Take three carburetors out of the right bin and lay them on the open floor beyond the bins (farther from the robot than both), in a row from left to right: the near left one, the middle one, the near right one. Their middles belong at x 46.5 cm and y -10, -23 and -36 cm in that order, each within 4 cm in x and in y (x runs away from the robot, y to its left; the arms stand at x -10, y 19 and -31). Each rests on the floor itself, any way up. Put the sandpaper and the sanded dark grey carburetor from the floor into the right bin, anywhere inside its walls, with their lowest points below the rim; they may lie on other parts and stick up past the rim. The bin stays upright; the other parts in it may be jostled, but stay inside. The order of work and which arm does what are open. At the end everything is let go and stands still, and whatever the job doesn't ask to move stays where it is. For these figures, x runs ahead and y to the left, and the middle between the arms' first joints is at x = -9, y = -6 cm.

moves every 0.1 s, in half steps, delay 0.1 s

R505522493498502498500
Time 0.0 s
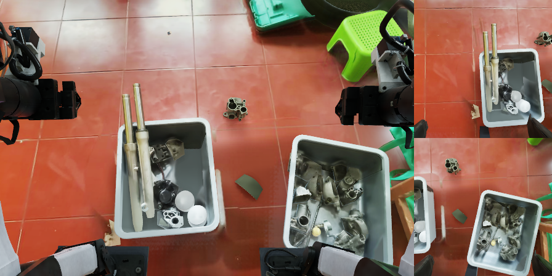C565 R575634320501589546600499499092 L425630324500587550600500500092

R509546486496502499500
R512558479493504497500
R513556475495504497500
R516554477497502494500
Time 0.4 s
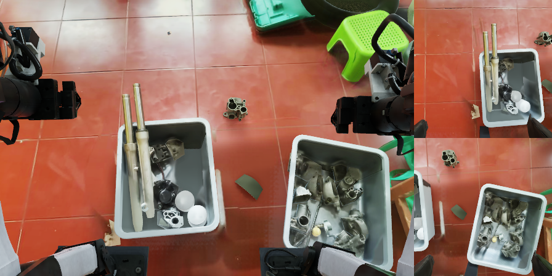C565 R576644318501591541600500497092 L425630324500587550600500500092

R517556474495502495500
R518556476495502493500
R518558476495502493500
R518558476497502493500
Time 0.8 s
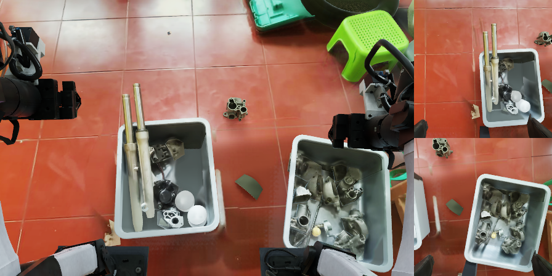C565 R578655315503593537600499495092 L425630324500587550600500500092

R518558476495500493500
R518556476495500493500
R518558476495500493500
R518558476495502493500
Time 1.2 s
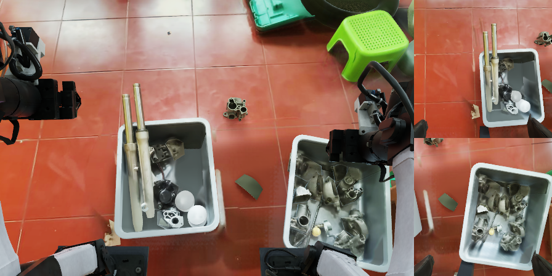C565 R580666311505594533600497493092 L425630324500587550600500500092

R518558476495502493500
R518558478495502493500
R518558478495500493500
R518558476495500493500
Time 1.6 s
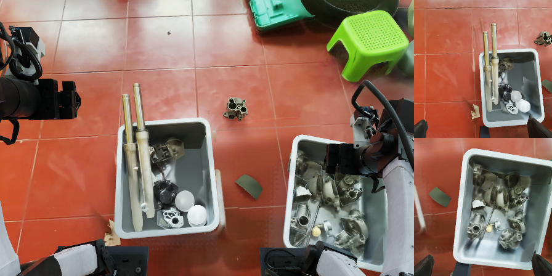C565 R582676308507595529599496491092 L425630324500587550600500500092

R518558476495500493500
R518558476495502493500
R518558478495502493500
R518560476493502493500
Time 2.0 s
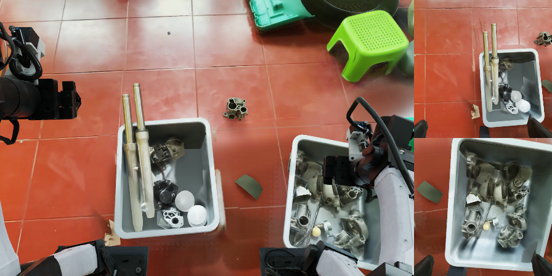C565 R585688304510596525599493489092 L425630324500587550600500500092

R518562476491502494500
R518566476491500496500
R517568474489500496500
R515566473489500496500
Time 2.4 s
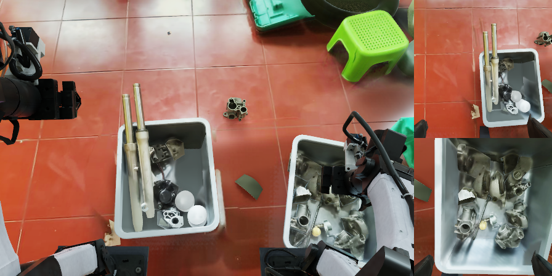C565 R587698301512597522599491487092 L425630324500587550600500500092

R515566475489500494500
R517566472489502494500
R517566470489502494500
R518564468489502494500
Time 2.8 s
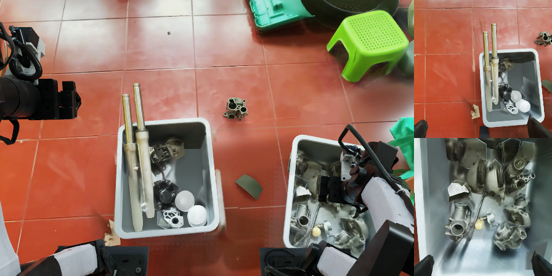C565 R590710297515597517598488485092 L425630324500587550600500500092

R518562468489502494500
R521562463487502494500
R521560461487502496500
R523560459487500494500
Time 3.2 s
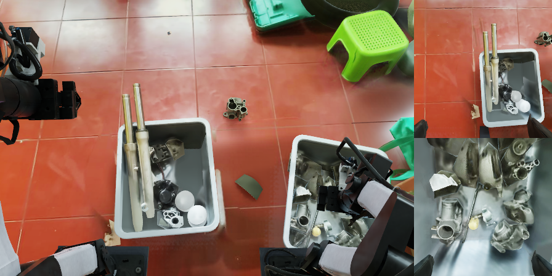C565 R593721292517598512597485482092 L425630324500587550600500500092

R523558459487500494500
R523556453485500495500
R525554450485500495500
R527550450485500495500
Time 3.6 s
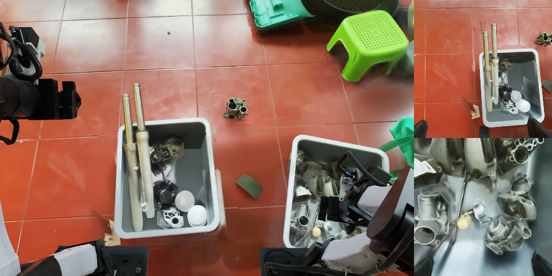C565 R597730287520598508596482480092 L425630324500587550600500500092

R527550448483500495500
R527544448485498495500
R525538450485498495500
R520530455487496496500
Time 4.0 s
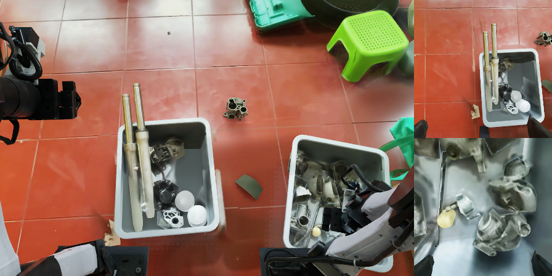C565 R602738279523597501595477477092 L425630324500587550600500500092

R516522466489496498500
R513516473489496498500
R512514477491496498500
R513512481493496497500
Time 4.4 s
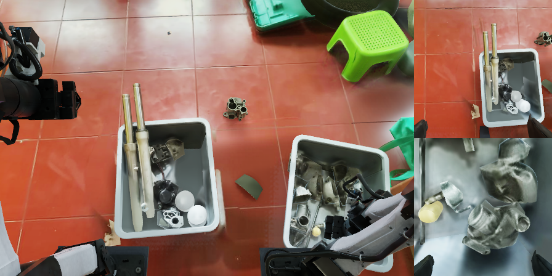C565 R604741275524597497595476478092 L425630324500587550600500500092

R513510483493498497500
R511510484493498497500
R513510485495498497500
R513510485
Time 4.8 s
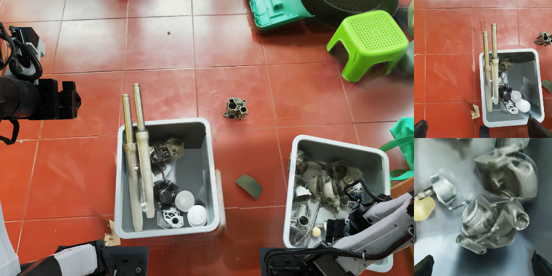C565 R606743272525597495594474478092 L425630324500587550600500500092

R510508490
R505504495
R506502497
R506500499
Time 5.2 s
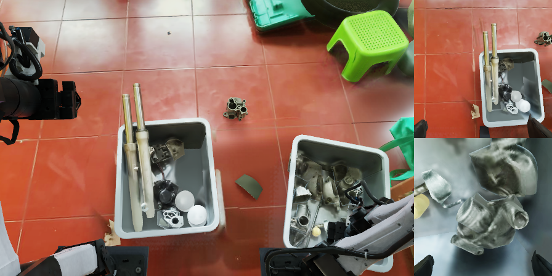C565 R606744271525597494594474478092 L425630324500587550600500500092

R506500499
R506500499
R504500499
hold
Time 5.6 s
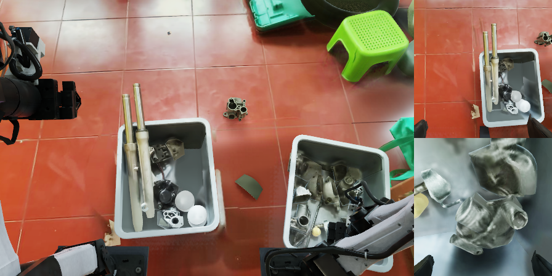C565 R606744271525597494594474479092 L425630324500587550600500500092

hold
hold
R508518498
R514536497
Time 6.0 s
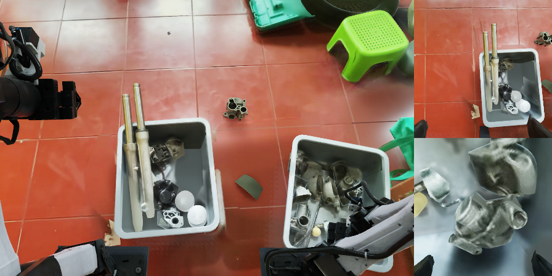C565 R607745271527596494594473479092 L425630324500587550600500500092

R515550493
R516550497
R512534500498500500500
R508530500
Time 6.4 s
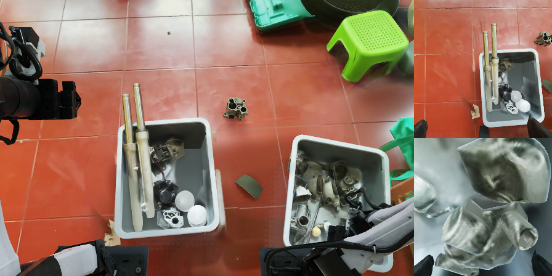C565 R609752269526596493594473479092 L425630324500587550600500500092

R509526502
R508528500
R506524501
R506514501
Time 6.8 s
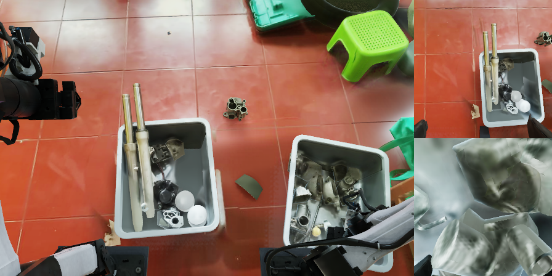C565 R610757269526596493594473479092 L425630324500587550600500500092

R506512501
R506514501
R506518501
R504518501
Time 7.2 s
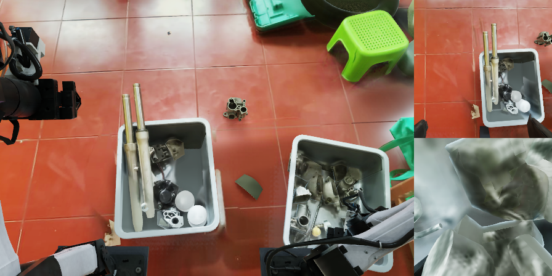C565 R611760269526596492594473479092 L425630324500587550600500500092

R504512501
R505506503
R502504502
R503502504
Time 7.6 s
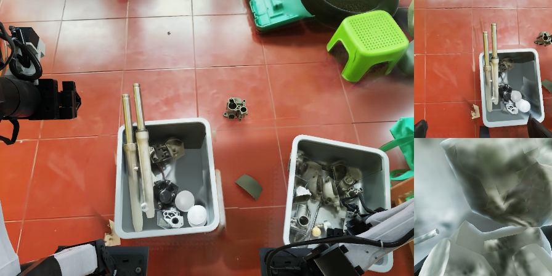C565 R612761269526596492594473479092 L425630324500587550600500500092

hold
hold
hold
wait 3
R498500500502500502460
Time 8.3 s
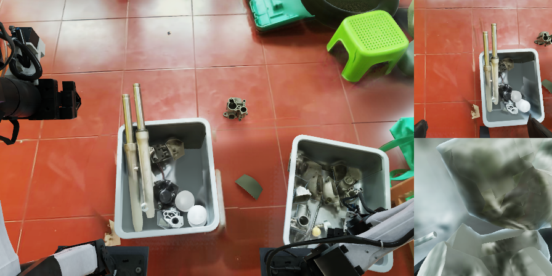C565 R612761269527596493594472479092 L425630324500587550600500500092

R498500500500500502460
R498500500500500502460
R496500501500500502460
R498500500502500502460
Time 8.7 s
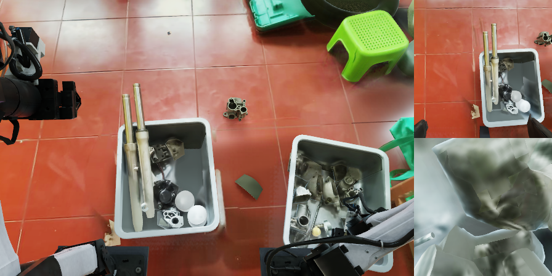C565 R612761269527596493594472479069 L425630324500587550600500500092

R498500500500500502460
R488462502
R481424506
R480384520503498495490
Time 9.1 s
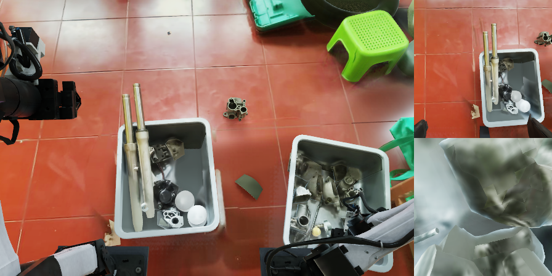C565 R608758268521597490595477479069 L425630324500587550600500500092

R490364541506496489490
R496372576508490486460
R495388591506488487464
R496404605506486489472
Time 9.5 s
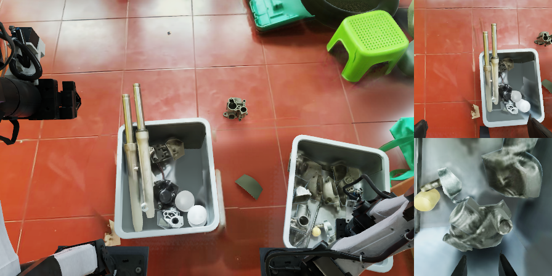C565 R603739274520598492597479486018 L425630324500587550600500500092

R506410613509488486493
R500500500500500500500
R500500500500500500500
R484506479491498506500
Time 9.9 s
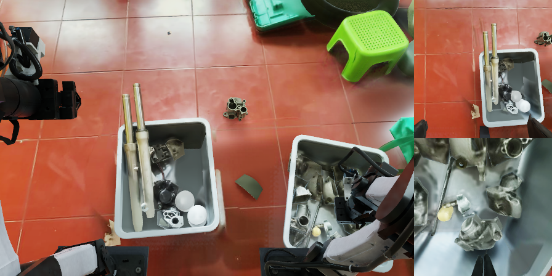C565 R602730285521598495597478493000 L425630324500587550600500500092

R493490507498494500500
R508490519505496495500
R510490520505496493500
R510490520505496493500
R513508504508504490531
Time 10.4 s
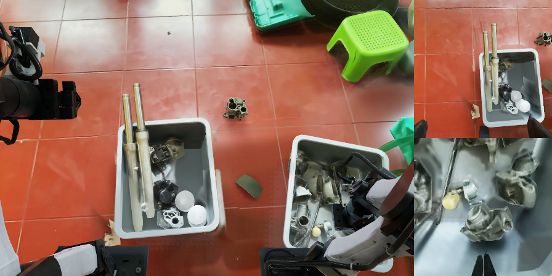C565 R600731282518598491598482494000 L425630324500587550600500500092

R517526484509510486531
R506528470503510493519
R487538445492512502532
R492538451496512499532
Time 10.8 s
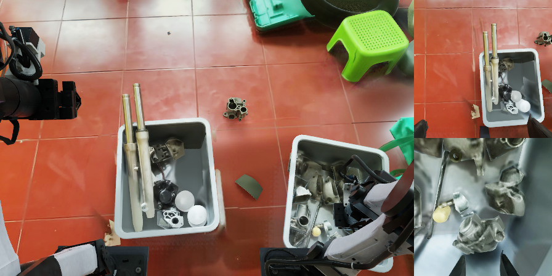C565 R603733283524597498596476490038 L425630324500587550600500500092

R494538448495512497515
R488532451492510500500
R489526455492508500528
R492522461494506499528
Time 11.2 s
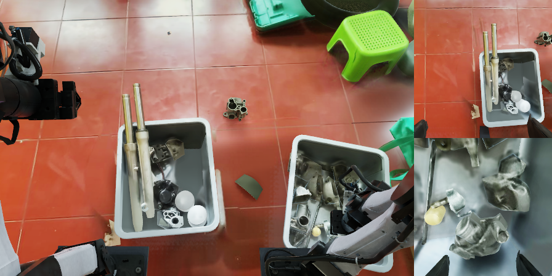C565 R604738279527596498595473484068 L425630324500587550600500500092

R490522461494506499514
R488522462494506501500
R488520462494506501500
R488520462494506501500
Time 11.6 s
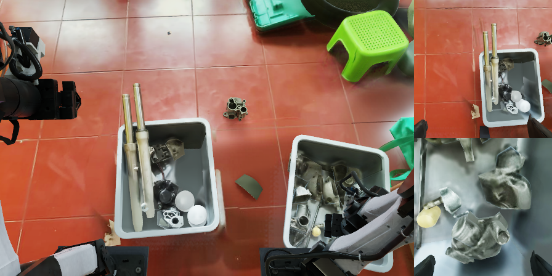C565 R604741277529596499594472481089 L425630324500587550600500500092

R487518466494504501500
R486514470493504503500
R487508474493502503500
R490506478494502501500
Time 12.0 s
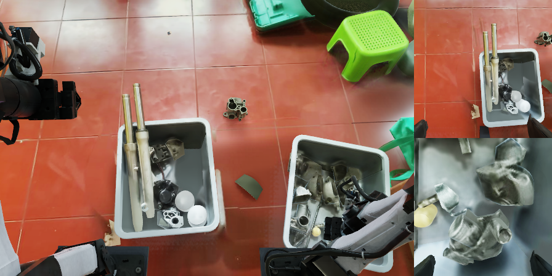C565 R605742275529596499593471479089 L425630324500587550600500500092

R488506478494502501500
R488506478493502503500
R490504482494502503500
R496502489
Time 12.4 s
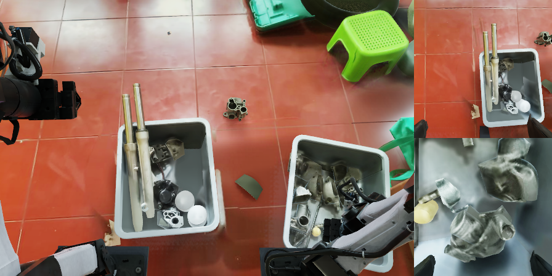C565 R604743274529596497593471479089 L425630324500587550600500500092

R494502491
R497502496
hold
hold
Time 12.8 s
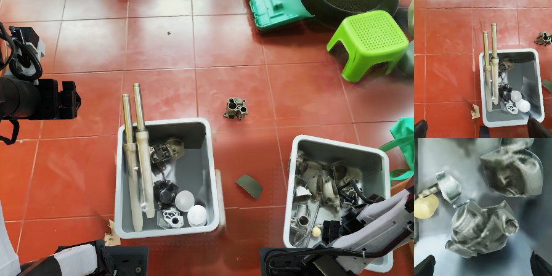C565 R603743272528596496594472479089 L425630324500587550600500500092

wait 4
R502516489496502501500
R502516489
R498512490
R507502503
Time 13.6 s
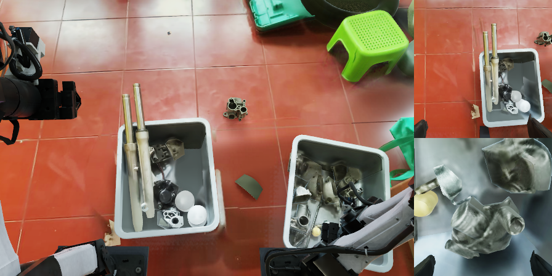C565 R602745270527596493594472479089 L425630324500587550600500500092

R507500505
R507500505
R507500505
R507500505
R505500503
R502500502
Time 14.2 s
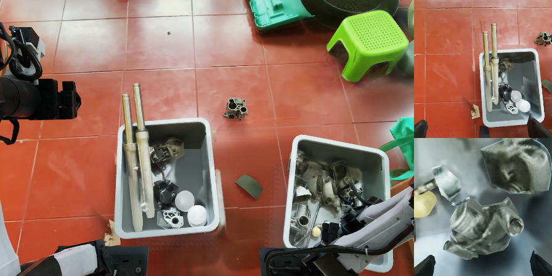C565 R603745271527596494594472479089 L425630324500587550600500500092

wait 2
R506524497496502503500
R509544494491504506500
R506540491491504506500
R506534491493504503500
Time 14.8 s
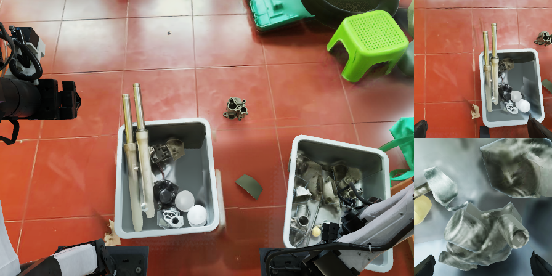C565 R604751270525596490594473479089 L425630324500587550600500500092

R507532493493502503500
R504534491491502504500
R505528493493502503500
R502522491494502503500
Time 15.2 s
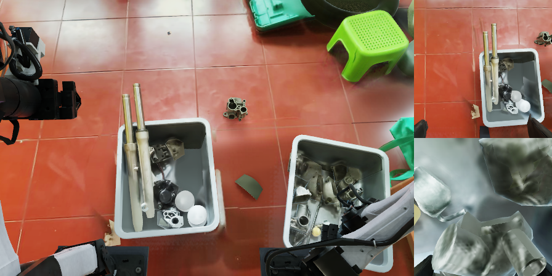C565 R605756270524596487594474478089 L425630324500587550600500500092

R500518492
R498518492
R499516494
R501516494
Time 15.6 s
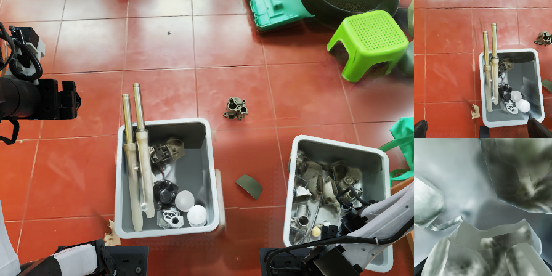C565 R606759269523596485594474478089 L425630324500587550600500500092

R499514494
R497510494
R495504497
R498502498
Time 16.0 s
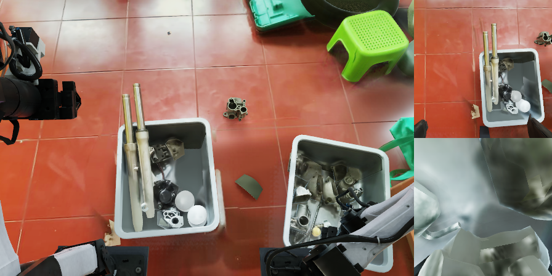C565 R606761268523596485594474478089 L425630324500587550600500500092

R498500498
R495500497
R495500495
R495500495
R495500497
R495500497
R495500497
R496500499
hold
R498500500498500500460
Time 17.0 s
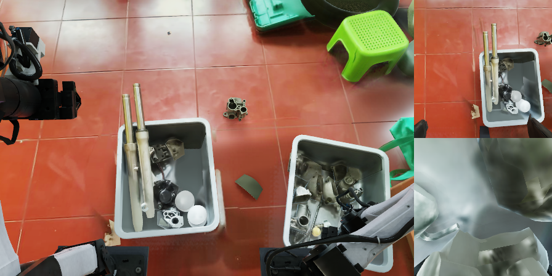C565 R607761269523596485594474478089 L425630324500587550600500500092

R498500500498500500460
R498500500498500500460
R498500498500502500460
R498500498500502500460
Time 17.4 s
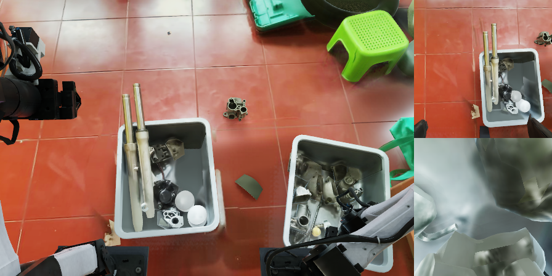C565 R607761268523596485594474478070 L425630324500587550600500500092

hold
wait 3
R495470505
R487440509
R481396520500498498490
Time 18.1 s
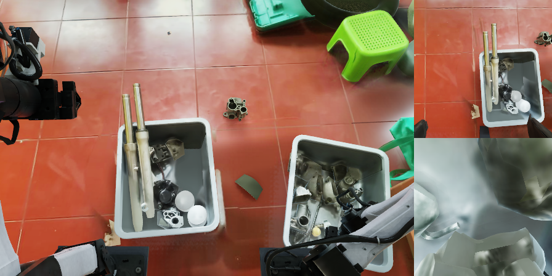C565 R605759269520597484595476478070 L425630324500587550600500500092

R484370532503496495490
R495372568506488491490
R505384599510480490490
R509400618514474489490
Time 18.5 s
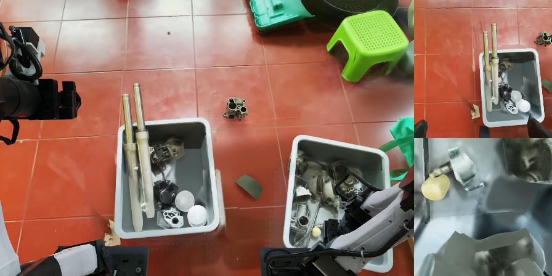C565 R598739273516597480597481487070 L425630324500587550600500500092

R512408626517474491490
R506416633517470493490
R501420638518468497490
R497434633518468499490
